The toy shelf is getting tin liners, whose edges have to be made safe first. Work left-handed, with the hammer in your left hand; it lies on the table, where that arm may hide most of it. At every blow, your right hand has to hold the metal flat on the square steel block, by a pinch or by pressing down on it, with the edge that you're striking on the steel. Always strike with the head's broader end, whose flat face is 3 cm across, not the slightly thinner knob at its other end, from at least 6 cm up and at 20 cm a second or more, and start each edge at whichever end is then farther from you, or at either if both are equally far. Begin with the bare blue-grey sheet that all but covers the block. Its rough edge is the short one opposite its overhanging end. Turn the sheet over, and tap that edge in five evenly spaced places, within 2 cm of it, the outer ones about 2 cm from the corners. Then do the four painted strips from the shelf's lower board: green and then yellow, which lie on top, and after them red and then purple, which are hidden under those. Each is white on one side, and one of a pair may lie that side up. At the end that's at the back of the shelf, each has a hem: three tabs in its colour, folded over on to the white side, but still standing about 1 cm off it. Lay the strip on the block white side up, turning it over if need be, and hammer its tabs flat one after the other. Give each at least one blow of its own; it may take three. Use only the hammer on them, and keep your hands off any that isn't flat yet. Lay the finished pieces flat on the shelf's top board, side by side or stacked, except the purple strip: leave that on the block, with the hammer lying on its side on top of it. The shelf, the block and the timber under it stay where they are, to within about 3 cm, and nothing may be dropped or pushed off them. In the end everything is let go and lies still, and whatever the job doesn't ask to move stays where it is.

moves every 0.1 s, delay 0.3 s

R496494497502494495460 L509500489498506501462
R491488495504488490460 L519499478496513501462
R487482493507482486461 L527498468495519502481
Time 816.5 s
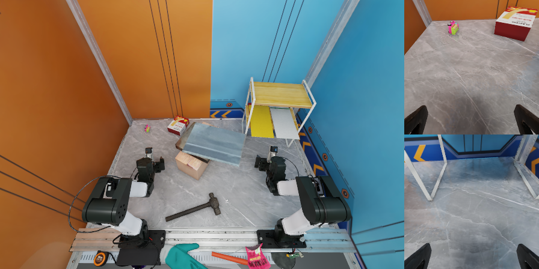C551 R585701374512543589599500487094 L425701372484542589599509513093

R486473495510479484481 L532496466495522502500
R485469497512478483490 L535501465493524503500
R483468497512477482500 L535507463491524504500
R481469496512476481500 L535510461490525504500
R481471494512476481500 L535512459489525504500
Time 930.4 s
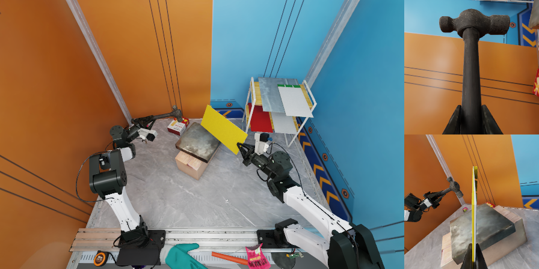C551 R536648359433500574571530564003 L434651403571486569517599503021

R497510499552501436499
R497511499551501436499
R497512499551501436499
R497512499551501436499
R490524502535500454499
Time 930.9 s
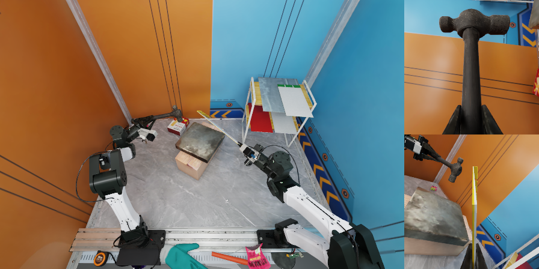C551 R536648358433498575556433548003 L434651403571486569517599503021

R483536505520499472499
R478548507507498487499
R479558508500499494499
R482557508498500497499
R484547507499501500499
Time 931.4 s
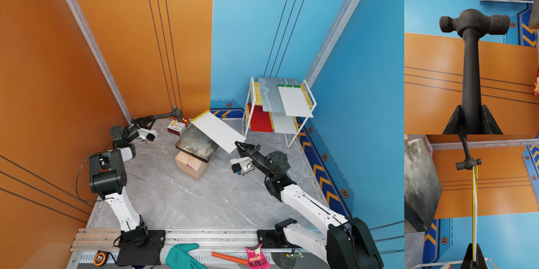C551 R532650359431495572506400500003 L434651403571486569517599503021

R490530504
R494525502498501500499
R497523501496501499499
R497529501494501498499
R496536501491501496499
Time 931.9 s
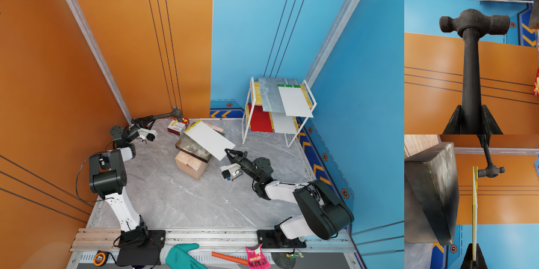C551 R524667362429496570503400497003 L434651403571486569517599503021

R497536500489501496499
R500534499489501495499
R501533499488501495499
R502535498487501494499
R502538498486501493499
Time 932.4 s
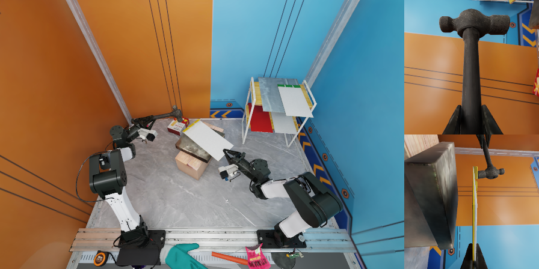C551 R522669363429493570503400494003 L434651403571486569517599503021

R502541498485501492499
R502541498485501493499
R502540498485501493499
R502539498485501494499
R502539498485501494499
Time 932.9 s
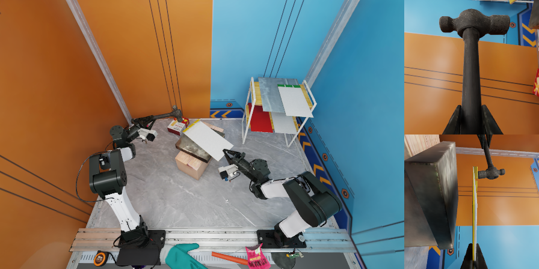C551 R522670363429494570502400493003 L434651403571486569517599503021

R502538498485501494499
R502538498485501494499
R501535498486501494499
R501529499488501496499
R500520499491500497499
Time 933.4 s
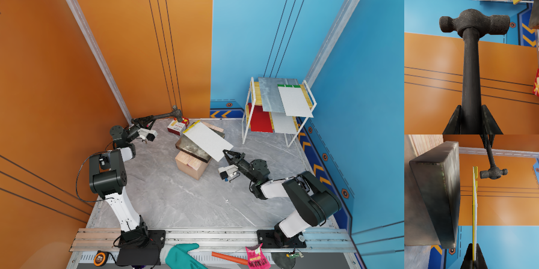C551 R523672363429496571501400495003 L434651403571486569517599503021

R500513499494500498499
R500509500495500499499
R500508500496500498499
R500508499496500498499
R500508500497500498499
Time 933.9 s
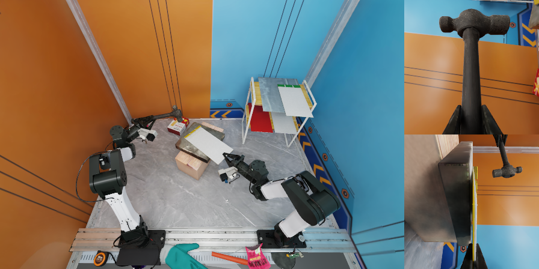C551 R523677363430503571498400503003 L434651403571486569517599503021

R500508500497500498499
R500508500497500498499
R500508500497500498499
R500508500497500498499
R500507500497500498499
R500507500497500498499
R500508500497500498499
R500508500
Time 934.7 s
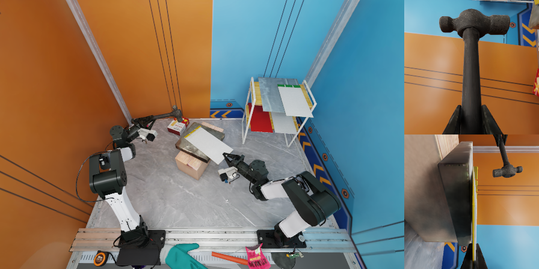C551 R523677363430504571498400504003 L434651403571486569517599503021

R500508500
R500508500
R500507500 L513499504498504496490
R500507500497500500499 L527499508496508492490
R500507499 L537498513494511487490
R500507499 L544495516494513485490
